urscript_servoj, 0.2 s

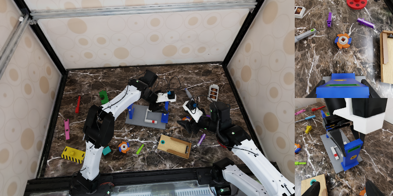R joints 20 47 37 -25 -24 -17, 238 -146 200, 56 64 -52, 76 -66 1, 63. L joints -37 124 106 -50 41 58, 327 -82 140, -16 -70 -69, -97 24 -1, 52. Camera -113 46 927, 54 -4 -84, -7 -100 0
servoj([0.3423, 0.8126, 0.6402, -0.4338, -0.4272, -0.3025]) # right
rq_move(83) # right
servoj([-0.6543, 2.1573, 1.8471, -0.8650, 0.7241, 1.0187]) # left
rq_move(114) # left

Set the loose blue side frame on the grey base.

servoj([-0.6530, 2.1610, 1.8201, -0.8449, 0.7209, 1.0192]) # left
rq_move(225) # left
